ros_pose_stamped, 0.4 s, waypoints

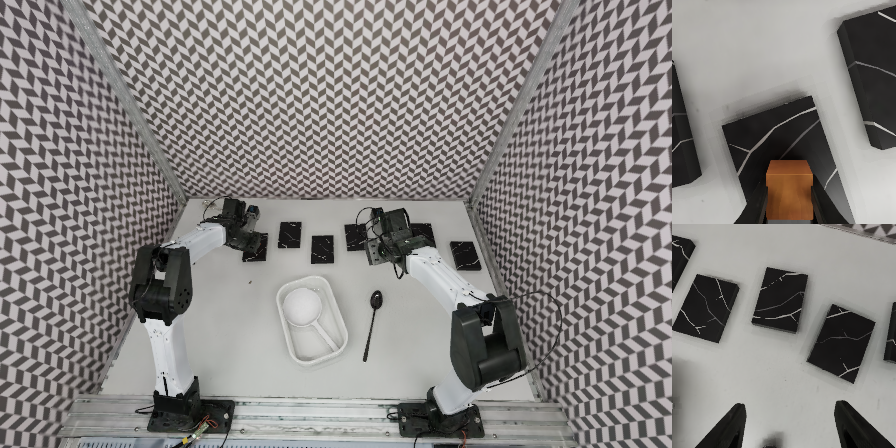R 416 -172 144, 58 18 -80, 31 -95 1, 63. L 502 240 36, 45 -11 -89, -25 -97 0, 29. Camera -104 -59 890, 63 2 -78, 2 -100 -1
right_pose: {position: {x: 0.4158, y: -0.1718, z: 0.1438}, orientation: {x: -0.937, y: -0.147, z: -0.315, w: 0.046}}
right_gripper: {position: 0.0629}
left_pose: {position: {x: 0.5018, y: 0.2405, z: 0.0361}, orientation: {x: 0.964, y: -0.121, z: 0.235, w: 0.030}}
left_gripper: {position: 0.0285}

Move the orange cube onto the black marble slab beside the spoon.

right_pose: {position: {x: 0.4159, y: -0.1717, z: 0.1440}, orientation: {x: -0.937, y: -0.147, z: -0.315, w: 0.046}}
right_gripper: {position: 0.0639}
left_pose: {position: {x: 0.5238, y: 0.2756, z: 0.0708}, orientation: {x: 0.968, y: -0.078, z: 0.240, w: 0.020}}
left_gripper: {position: 0.0000}
